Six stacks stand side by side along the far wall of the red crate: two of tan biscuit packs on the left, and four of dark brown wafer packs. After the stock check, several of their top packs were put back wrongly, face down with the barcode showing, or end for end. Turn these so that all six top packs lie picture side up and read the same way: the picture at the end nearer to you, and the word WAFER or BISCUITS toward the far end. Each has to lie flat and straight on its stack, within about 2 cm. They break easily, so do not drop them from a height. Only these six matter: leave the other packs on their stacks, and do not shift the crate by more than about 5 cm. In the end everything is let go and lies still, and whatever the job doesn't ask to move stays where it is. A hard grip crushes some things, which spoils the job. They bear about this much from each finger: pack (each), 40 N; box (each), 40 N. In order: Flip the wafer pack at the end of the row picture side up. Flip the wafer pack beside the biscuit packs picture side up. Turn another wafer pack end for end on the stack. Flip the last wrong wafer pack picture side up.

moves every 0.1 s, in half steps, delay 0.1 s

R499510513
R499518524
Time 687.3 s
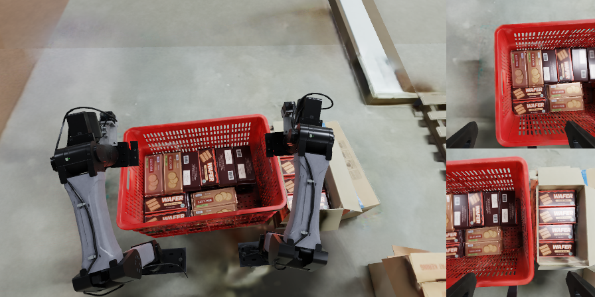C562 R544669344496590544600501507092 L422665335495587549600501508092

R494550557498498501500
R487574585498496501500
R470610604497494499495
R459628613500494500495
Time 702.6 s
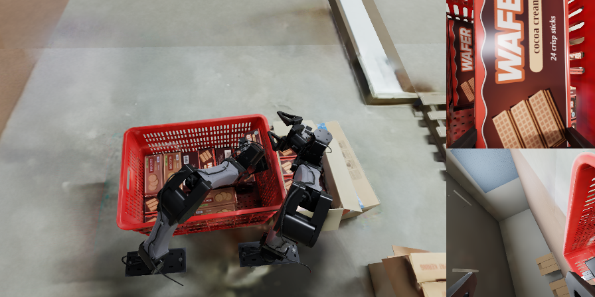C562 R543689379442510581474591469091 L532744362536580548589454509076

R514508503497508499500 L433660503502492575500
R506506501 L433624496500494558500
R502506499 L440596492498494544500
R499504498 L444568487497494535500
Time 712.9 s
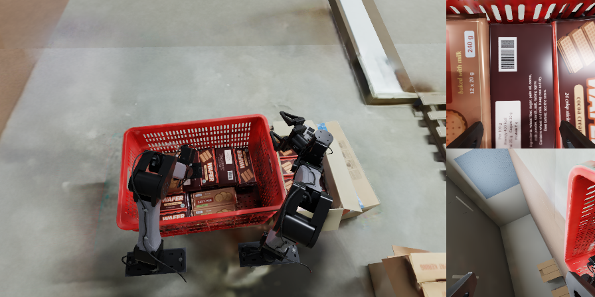C562 R545689379446512583473591469091 L456770365498591540599498511081

L502512496
L501506494
L500504493
L499504491
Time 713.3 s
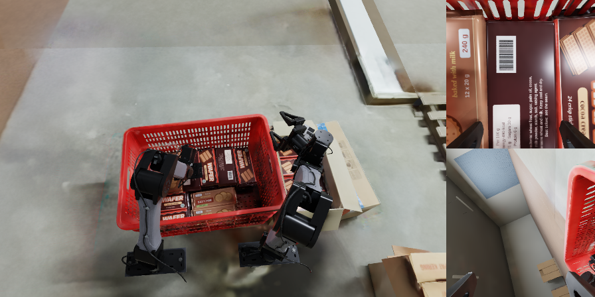C562 R545689379446512583473591469091 L457772365498592540599498511081

L498504494
L498502497
hold
hold
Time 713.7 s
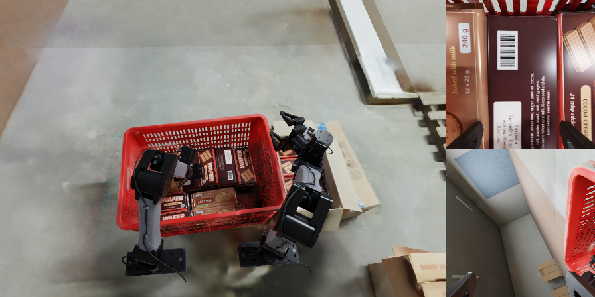C562 R545689379446512583473591469091 L456772365497592538599498512081

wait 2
L501506502
L502514499498502501500
L502522499
L501526502497502502500
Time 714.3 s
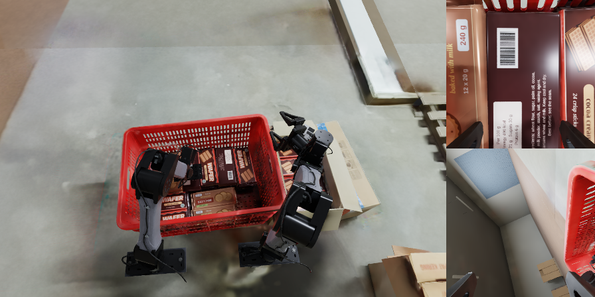C562 R545689379446512583473591469091 L456774364497593537599498512080

L499530503497500502500
L498534501495500503500
L498532497495500503500
L495530496495500503500
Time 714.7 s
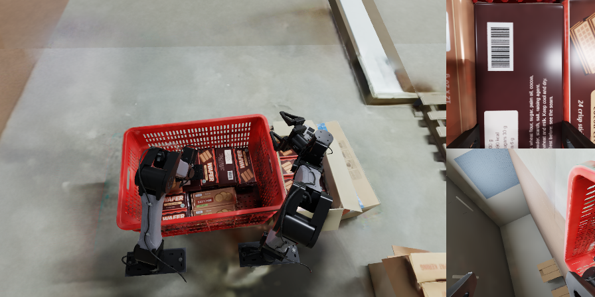C562 R545689379446512583473591469091 L457778365498594535599498511080

L493522493
L493516493
L495510492
L496508493
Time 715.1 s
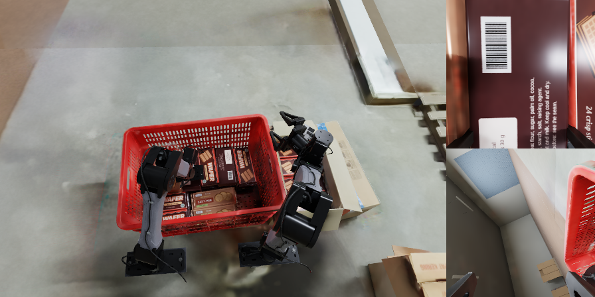C562 R545689379446512583473591469091 L457780365498594533599498511080

L496508493
L494508494
L493508493
L494508494
L496506493
L495502496
L497498499
L497496499
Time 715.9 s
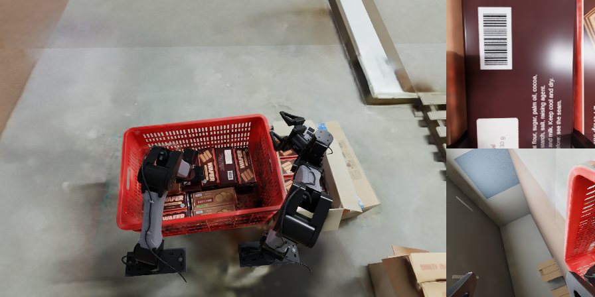C562 R545689379446512583473591469091 L457782364497595532599499511080

L497496499
L496496501
L496498501
L497498499
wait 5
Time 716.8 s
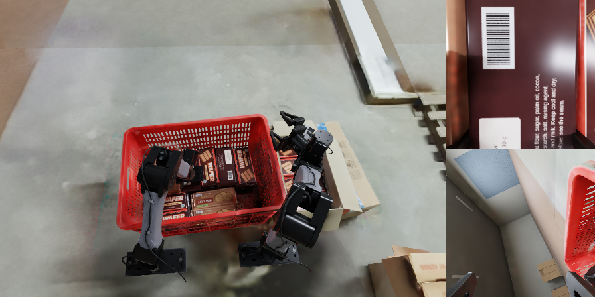C562 R545689379446512583473591469091 L457782364497594533599500512080

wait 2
L501496502500500500495
L501496502500500500495
L501496502500500500490
L501496502500500500490
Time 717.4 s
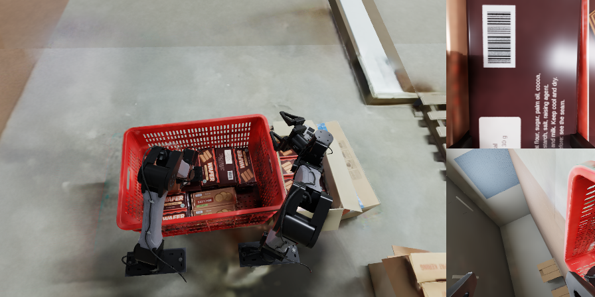C562 R545689379446512583473591469091 L456782364496594533599500512075

L501496502500500500490
L501496502500500500495
L501496502500500500495
L504484502502502499495
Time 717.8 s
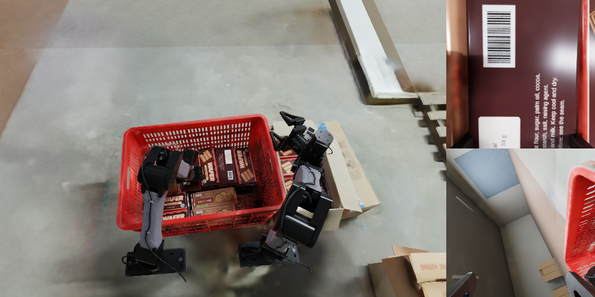C562 R545689379446512583473591469091 L456782364496594533599500512074

L507470503506502498505
L505440504512502497500
L507410507518502495500
L512386521525502491500
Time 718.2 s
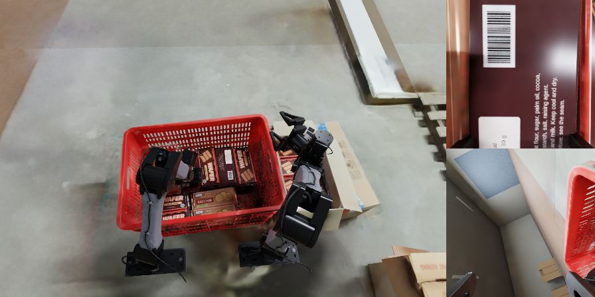C562 R545689379446512583473591469092 L456779361496595532599500512074

L517376530530500487500
R491502501500498500500 L534372526531498470500
R485506503498496501500 L549370516530494454500
R462514501497490502500 L571372513524492431500
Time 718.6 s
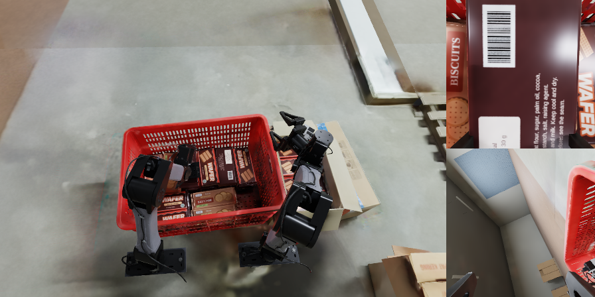C562 R545689379446512583473591469092 L457761363500590544599494512074

R443522501495484503500 L586370518520490417500
R412536498492476505500 L594374522514490405500
R393548494487470506500 L592374521507490397500
R384562490483466507500 L591374522500490390500
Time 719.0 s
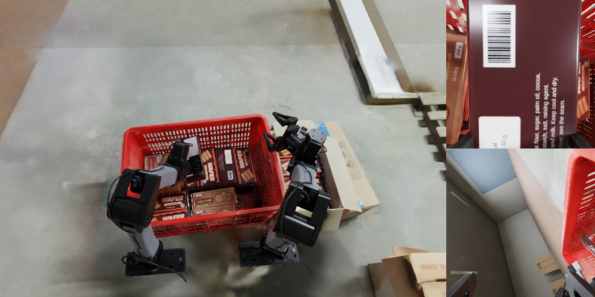C562 R537691379439513578474590466092 L466745363525582551591462517074

R382570489481464508500 L589366526495490386500
R382582484476466506500 L582360537490492382500
R381586480476466506500 L576350546486492380500
R381574475479466504500 L561344556481496383500
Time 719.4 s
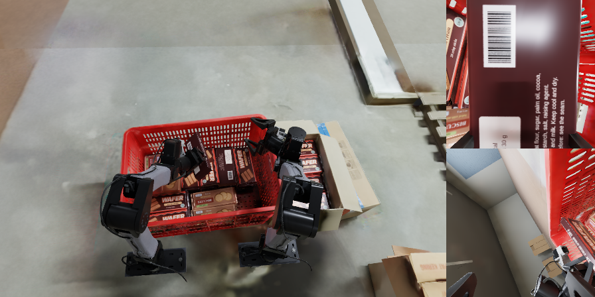C562 R518699376426516565479587454092 L474734363555569548560428534074

R381566473479468502500 L550342561477500386500
R393540465488470500500 L540358546480508401500
R405520462496474501500 L531378522481516417500
R428512466497480499500 L528398506490520437500
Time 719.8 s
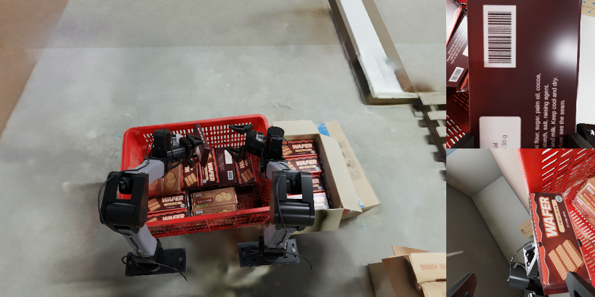C562 R500705371415520549488583446092 L478720370577545546518416551074

R441504472500484500500 L522408505501522454500
R459498481502488499500 L519424507510520467500
R471496485503492501500 L514436510515516478500
R482496490 L512446511518514483500
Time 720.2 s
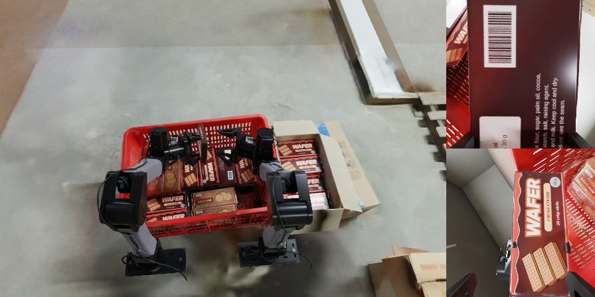C562 R491706367411520541493583444092 L479713369585534540504420559074

R487496494 L509450513520514487500
R489496495 L509450513521514488500
R491494497 L509452513521514488500
R491496497 L508458512519512490500
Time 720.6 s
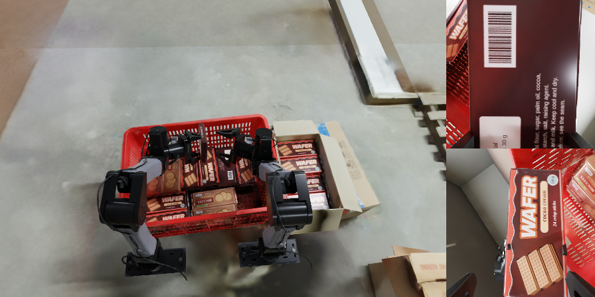C562 R491706367411520541493583444092 L480711369587531539503419559074

R491496497 L507472507514510493500
R492496496 L506484501508506495500
R494496499 L503492501
L500496500
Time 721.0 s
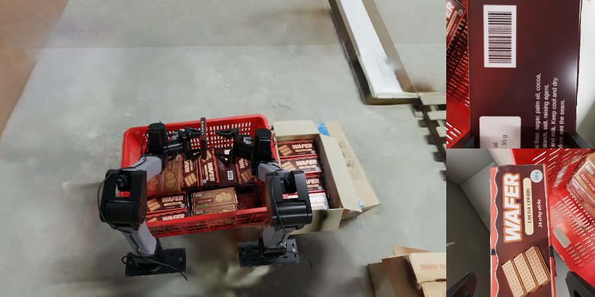C562 R490705366410520540494583445092 L481707370589525537502415553074

hold
L498504501
L498506501
L498506501
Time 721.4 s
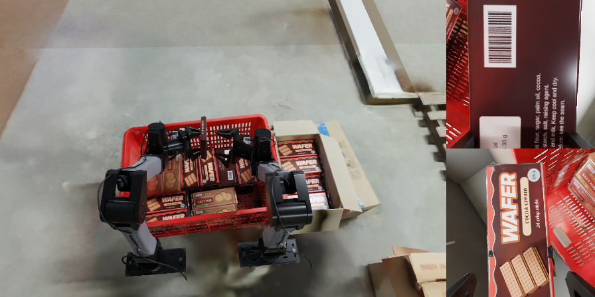C562 R489705366410519540493583445092 L481706370590524537501414552074

L500504500
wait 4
R491498501500498500500
R481496500500494500500
R470494498502490499500
R463490498503490501500
R462488496503488501500
R462490494503488501500
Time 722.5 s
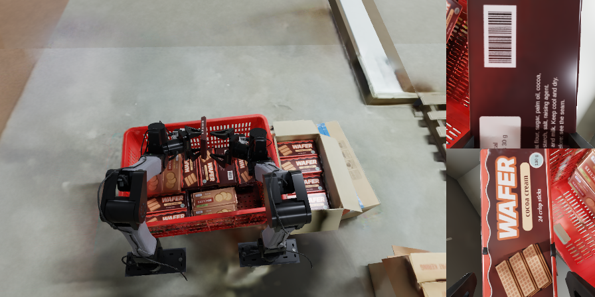C562 R484704364408519535496584446092 L481706370590524537501415552074

R471490495503490501500
R474490498503492501500
R484492501
R492494505
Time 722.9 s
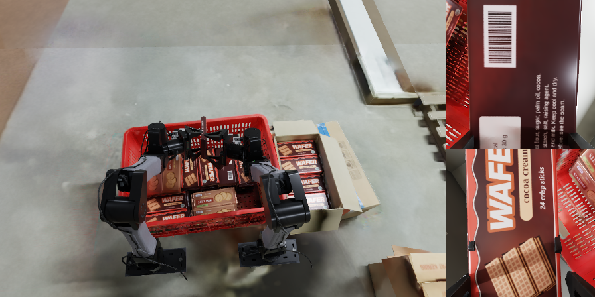C562 R479703362407518531499584446092 L481706371590524537501415552074

R498494508502500499495
R499494510502500499495
R499494510502500499490
R499494510502500499490
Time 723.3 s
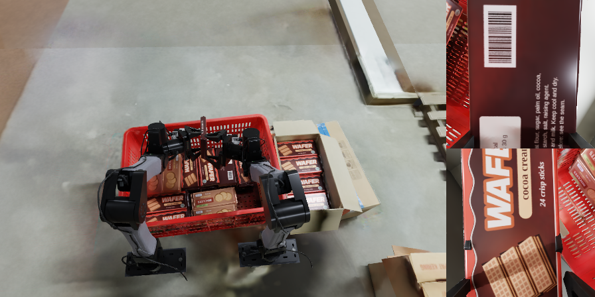C562 R479703362406518530499585447086 L481707371589524537501415552074

R500498507500500500490
R499504503497500499490
R501504502499500498490
R501504502500500500490
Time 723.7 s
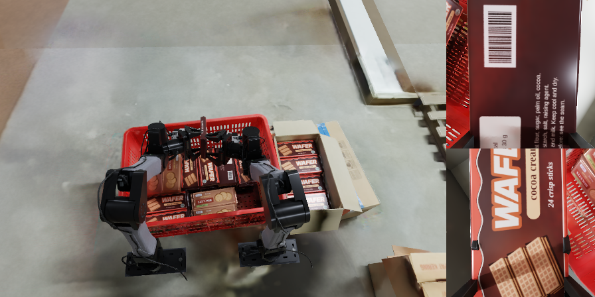C562 R479702362406518530499585447074 L481706371589524538501415552074

R501504502500500500495
R501504502500500500495
R501504502500500500495
R501502502500500500505
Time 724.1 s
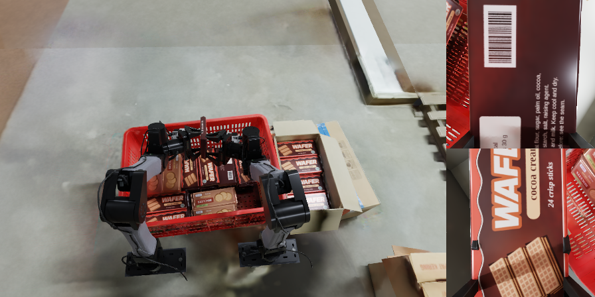C562 R479702363406518530499585447073 L481707371589524538501415552074

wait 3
L499502498501500502519
L499502498501500502519
L499502498501500502512
hold
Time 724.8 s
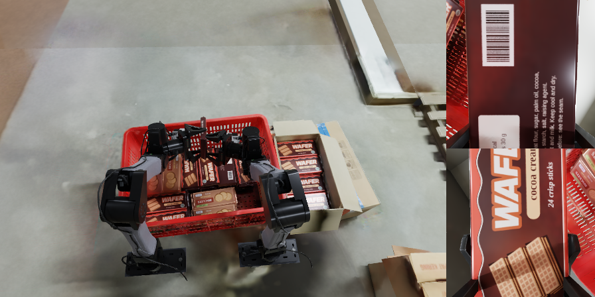C562 R479703363406518530499585447073 L481707370589524538501415552091

hold
hold
L487496494497496499500
L473492489497494499500
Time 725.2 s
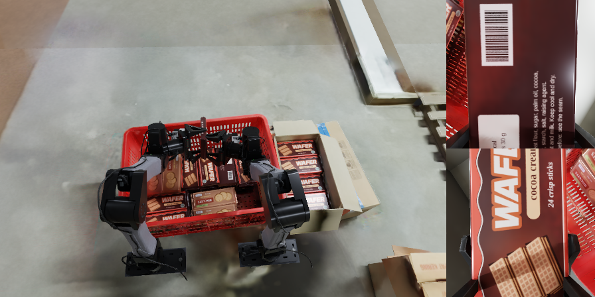C562 R479703363406518530499584447073 L481707370589525537502414552091

L440482475503484501500
L409472467507474503500
L408466465539480527500
L420462473567490552500
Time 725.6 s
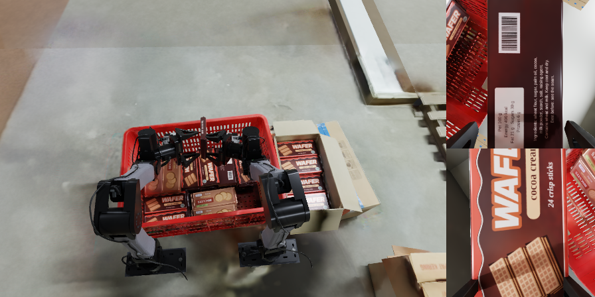C562 R479703363406518530499585447073 L471704365585525546498413550091

R492508503502500496500 L446470487591506577500
R486516507504502492500 L456486495596514592500
R466534499513502477500 L461496502597522604500
R447550485522502464500 L458494509599526610500
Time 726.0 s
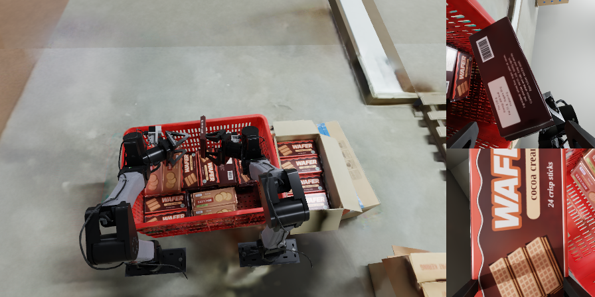C562 R478703363407519531501586449073 L463698362577529556530405509091

R433562460534498446500 L452478515600532616500
R435568445545496434500 L448466515601536621500
R451576444554494422500 L444464510595540622500
R469576449559492416500 L441466505590542623500
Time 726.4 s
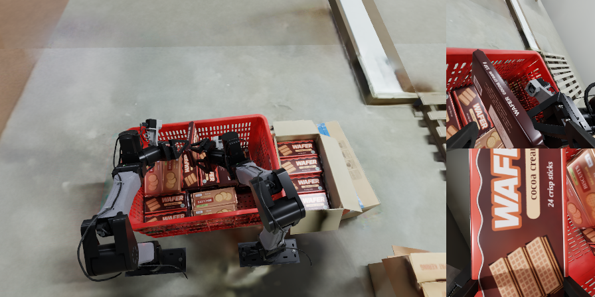C562 R465713356412536530525590463073 L458695362568540562570440462091

R489590469558494409500 L438468497582546625500
R502602484554494404500 L435468492576548627500
R512608507551496402500 L436466487567548624500
R514616522547496400500 L437466481560550621500
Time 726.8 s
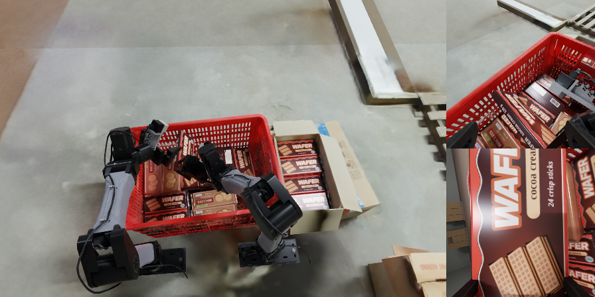C562 R457725348429561535562578491073 L450691361555550567574508433091

R523626531540496400500 L444472477548546605500
R528630532535496400500 L453478476539540592500
R534626533529496409500 L465484483525530567500
R536622529526498416500 L475486488517522548500
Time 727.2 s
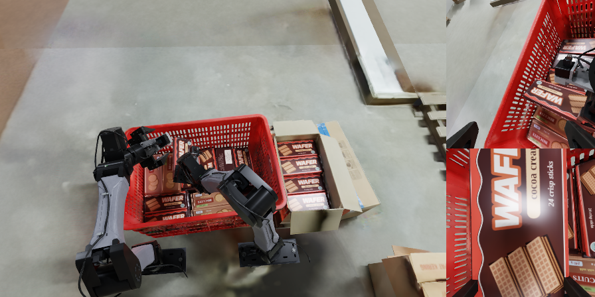C562 R455744351457579544590544509073 L443687357543557570542556428091

R540608521517500431500 L481486496510512529500
R539594515511502445500 L485484503507506517500
R537566509506504462500 L487482506504500509500
R533546507504506473500 L488478508505498504500
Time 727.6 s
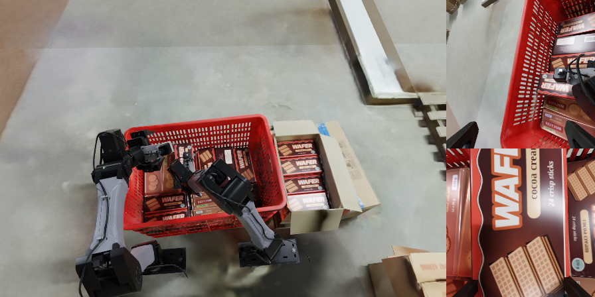C562 R456762354479585548598515515073 L441688355540561568526564428091

R528524503504506481500 L489478509
R524514501503506486500 L489478509
R525510498503506486500 L493482507
R526512495501506487500 L496492505
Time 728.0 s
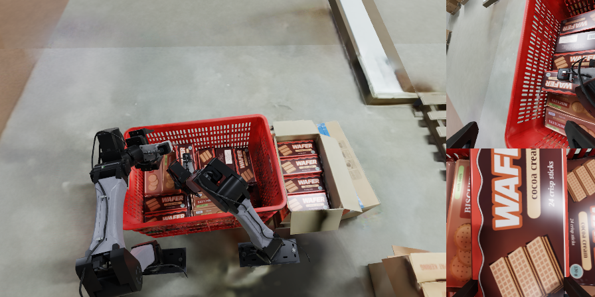C562 R457765355483586548598511515073 L440686356539560570525566429091

R526512495501506487500
R526512495501506487500
R523512495500506488500
R518510495499504491500
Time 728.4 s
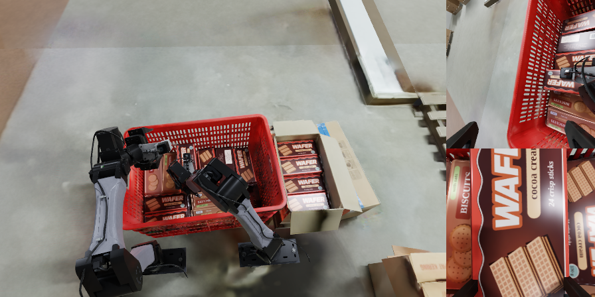C562 R458765355486586549599508514073 L440685356539560570525567430091

R511506495499504496500
R506502498
hold
hold
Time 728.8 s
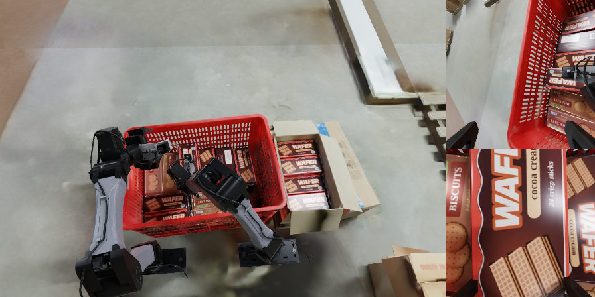C562 R460766355489586550599505513073 L440685356539560570525567430091

hold
R495504496496502501500
R489508495493502500500
R488524496491502497500
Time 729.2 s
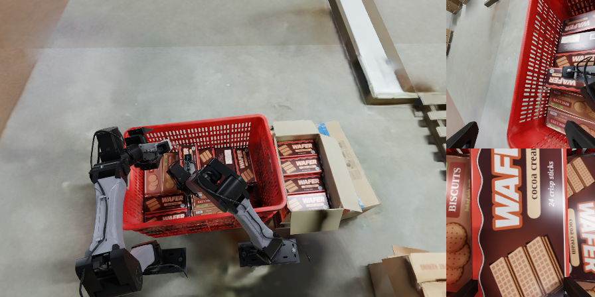C562 R460766355490586549599505512073 L440685356539560570526566430091

R487538499491500497500
R493542497492500496500
R498542497492498496500
R496534498493498497500
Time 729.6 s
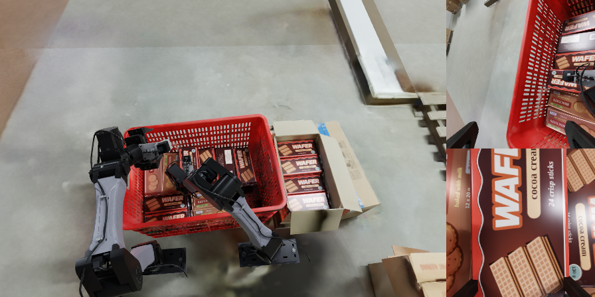C562 R459772354493588546599502511073 L440685356539560570526566430091

R491528501494498499500
R489528502494498499500
R491530501
R493530500494498499500
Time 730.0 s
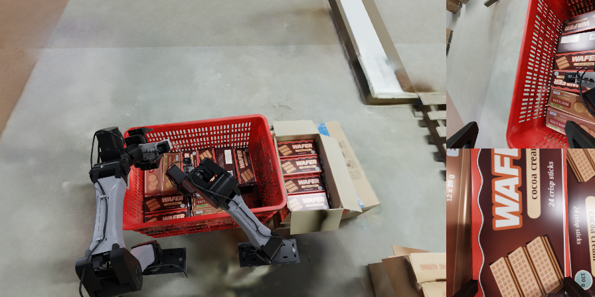C562 R459777354495589545599500511073 L440685356539560570526566429091

R494528499494498499500
R491516501
R494512499
R497510495496498501514
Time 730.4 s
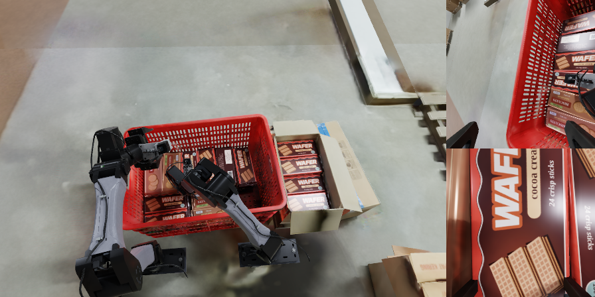C562 R459780355496590544599499511073 L440685356539560570526566429091

R498510494496498501506
R497510495
R498510494
R498508494
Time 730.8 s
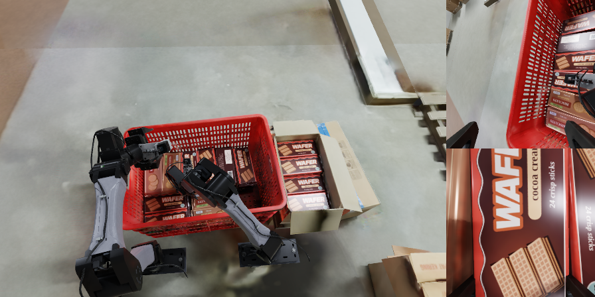C562 R459780355496590544599499511080 L440685356539560570526566429091

R498506494
R497504495
R494488494498498501500
R491474494501496504500
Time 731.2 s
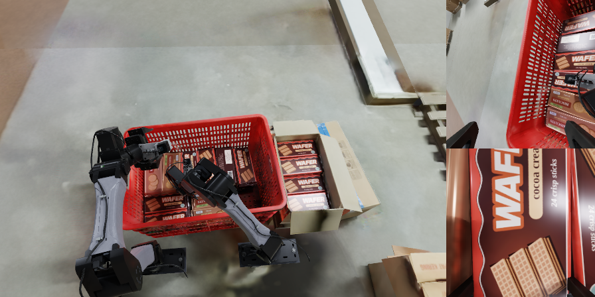C562 R459781355496590544599499511080 L440685356539560570526566429091

R492446496503498508500
R495420496507498510500
R493408497508498512500
R489406502509498513500
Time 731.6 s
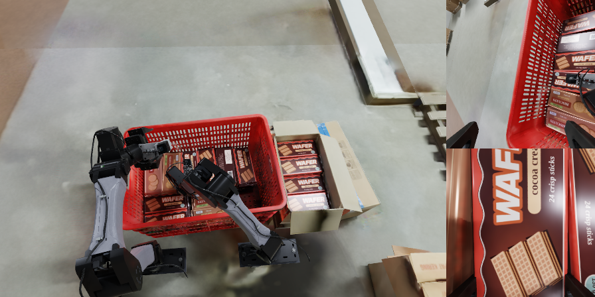C562 R459778354495590544599500512080 L440685356539560570526566429091

R489432502507498510500
R499458496
R503474493
R503474493
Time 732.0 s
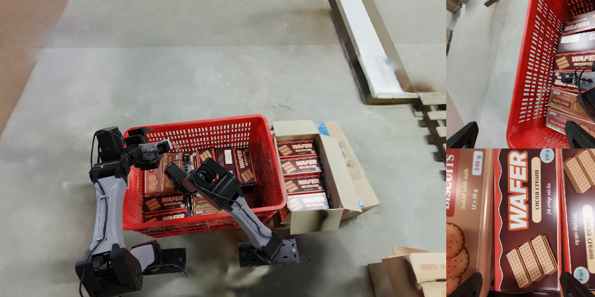C562 R457771355491588546599504512080 L440685356539560570526566429091

R501474494
R501474494
R499474498
R496478501
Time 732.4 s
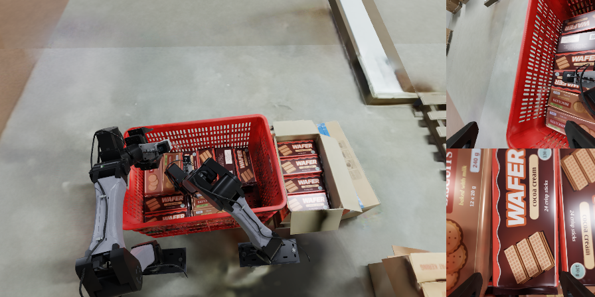C562 R458770354491588546599504512080 L440685356539560570526566429091

R497488499
hold
R505506497
R503504498
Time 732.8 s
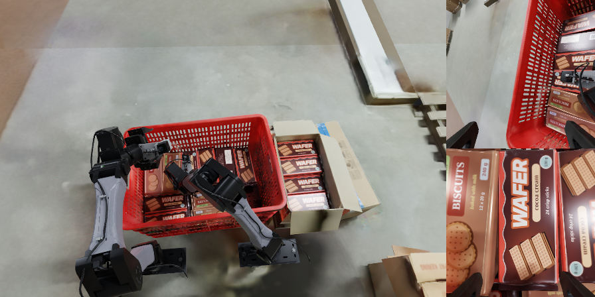C562 R457767354489588547599505512080 L440685356539560570526566429091

hold
hold
R513502506502500499500
R528502510504498499500
R565500519509496499506
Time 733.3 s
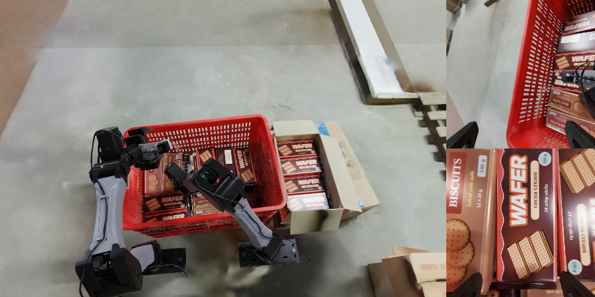C562 R459768353490588546599504513080 L440685356539560570526566429091

R587490534516496502506
R589488552522496507495
R576490560527496511492
R540490553525492512495
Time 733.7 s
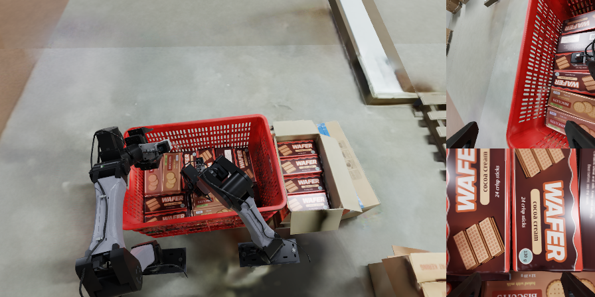C562 R476771352495589546599499514080 L440685356539560570526566429091

R517486544523492513500
R491478542520492513500
R485478536518496512500
R483478533514498510500
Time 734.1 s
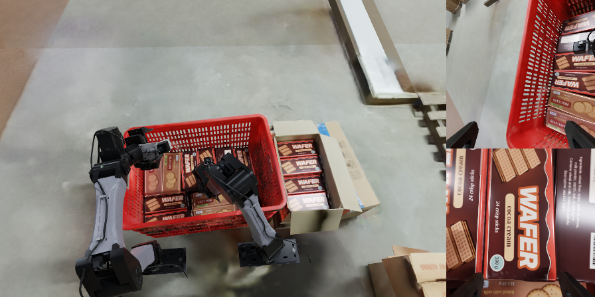C562 R482772355492586550599500517077 L440685356539560570526566429091

R488482529513500508500
R490484525510500508500
R490484525511500510500
R493486522510502508500
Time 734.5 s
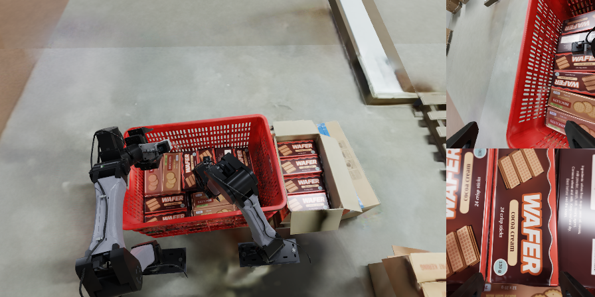C562 R481772356490585552598501518077 L440685356539560570526566429091

R494490516506502506500
R496494508
R498496504
hold
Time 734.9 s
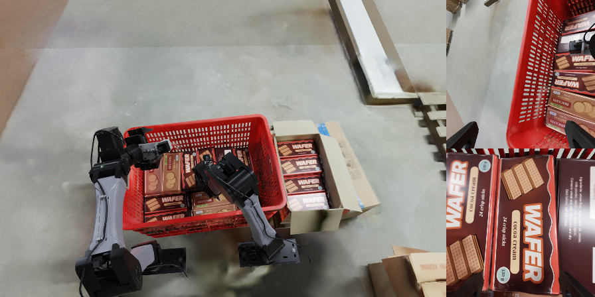C562 R480770358488583554598503518077 L440685356539560570526566429091

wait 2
R499506503
R501514504499502498500
R502520506496504498500
R502526506496504498500
R504528502495504496500
R508534495494504494500
